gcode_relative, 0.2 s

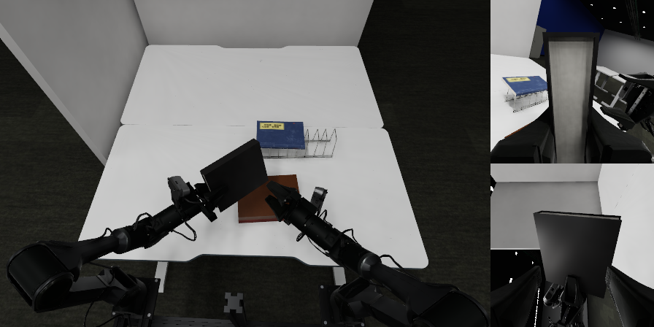R 233 -89 282, 66 75 0, 0 1 -100, 77. L 250 52 280, 63 -78 1, -74 -59 34, 27. Camera -119 -43 964, 55 4 -84, 4 -100 -2

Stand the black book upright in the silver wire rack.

T1 G91 G1 X0.0 Y-0.4 Z-0.4 A0.0 B0.0 C0.0 S77.2
T2 G91 G1 X0.6 Y0.0 Z-0.1 A15.2 B-17.6 C-2.6 S0.0
